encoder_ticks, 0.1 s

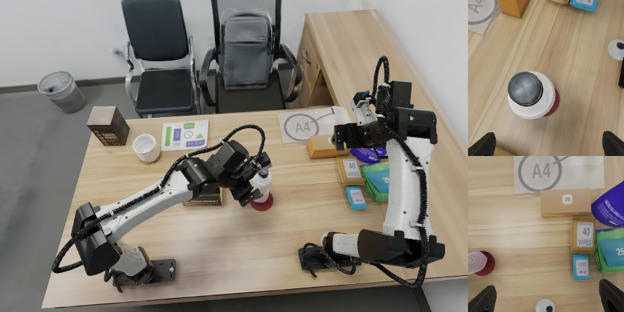R joints -13 77 98 -84 -7 -11, 274 -353 317, 47 1 -88, 0 -100 -2, 94. L joints -57 91 80 -40 10 10, 206 -65 220, 19 -61 -77, -95 -33 2, 93. Camera -110 4 919, 51 -2 -86, -8 -100 -2
1896,2922,3166,1089,1970,1922,94,1395,3080,2956,1593,2161,2159,93

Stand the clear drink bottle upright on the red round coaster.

1896,2922,3166,1089,1970,1922,94,1398,3078,2964,1594,2157,2170,94
